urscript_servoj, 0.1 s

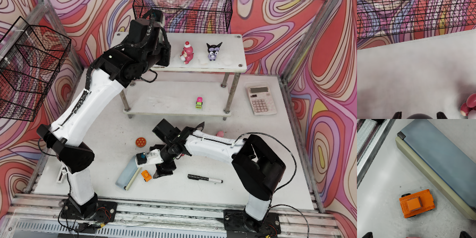R joints 57 104 68 -32 -32 -52, 153 74 71, -25 57 -78, 92 40 0, 67. L joints -36 109 131 -48 -21 -10, 450 48 405, 89 -19 -42, -22 -98 0, 27. Camera -122 -44 853, 54 4 -84, 6 -100 0
servoj([0.9895, 1.8143, 1.1865, -0.5646, -0.5557, -0.9001]) # right
rq_move(55) # right
servoj([-0.6319, 1.9011, 2.2781, -0.8433, -0.3657, -0.1739]) # left
rq_move(175) # left

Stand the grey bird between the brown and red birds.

rq_move(53) # right
servoj([-0.6304, 1.8990, 2.1803, -0.7368, -0.3802, -0.1823]) # left
rq_move(255) # left
